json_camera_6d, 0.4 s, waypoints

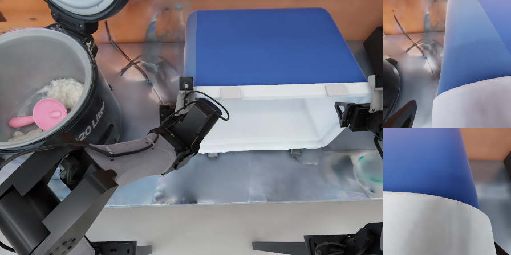R 445 -63 727, -11 -50 86, 99 -7 8, 76. L -21 -55 715, -5 -51 86, 100 1 7, 77. Camera 894, 1 -40 -92
{"right": {"position": [0.445, -0.063, 0.727], "rotation": [-0.019, -0.863, -0.505, 0.994, -0.071, 0.085], "gripper": 0.076}, "left": {"position": [-0.021, -0.055, 0.715], "rotation": [0.041, -0.863, -0.504, 0.998, 0.008, 0.066], "gripper": 0.077}}

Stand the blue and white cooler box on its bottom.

{"right": {"position": [0.452, -0.077, 0.723], "rotation": [-0.019, -0.852, -0.523, 0.997, -0.053, 0.052], "gripper": 0.075}, "left": {"position": [-0.008, -0.064, 0.710], "rotation": [0.026, -0.856, -0.516, 1.000, 0.022, 0.013], "gripper": 0.076}}
